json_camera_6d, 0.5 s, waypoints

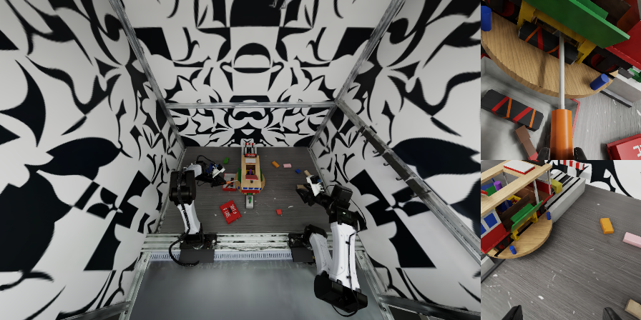R 330 152 728, -49 -30 82, 84 -42 34, 54. L -110 152 923, 87 31 39, 24 43 -87, 15. Camera 904, 1 -62 -78
{"right": {"position": [0.330, 0.152, 0.728], "rotation": [-0.244, -0.857, -0.455, 0.840, -0.421, 0.343], "gripper": 0.054}, "left": {"position": [-0.110, 0.152, 0.923], "rotation": [0.438, -0.847, -0.300, 0.241, 0.432, -0.869], "gripper": 0.015}}

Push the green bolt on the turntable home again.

{"right": {"position": [0.330, 0.152, 0.728], "rotation": [-0.243, -0.857, -0.455, 0.840, -0.421, 0.343], "gripper": 0.055}, "left": {"position": [-0.111, 0.154, 0.923], "rotation": [0.454, -0.843, -0.289, 0.234, 0.426, -0.874], "gripper": 0.000}}
